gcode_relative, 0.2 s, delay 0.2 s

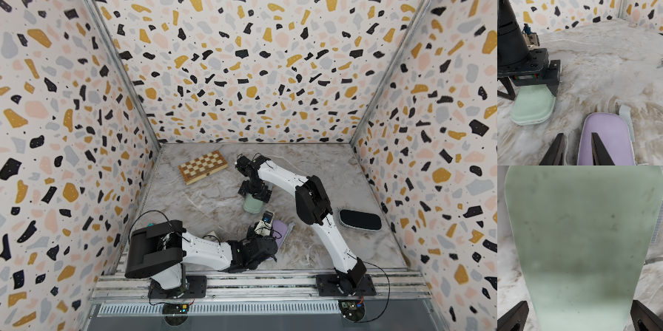R 352 17 37, -1 0 -100, -36 -93 0, 94. L 194 -25 120, 84 -39 -36, -42 -91 0, 24. Camera -145 62 870, 64 -2 -77, -1 -100 1

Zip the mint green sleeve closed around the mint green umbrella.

T1 G91 G1 X1.2 Y0.4 Z0.6 A0.2 B-0.3 C0.0 S94.0
T2 G91 G1 X0.0 Y0.0 Z0.0 A0.0 B0.0 C0.0 S24.7
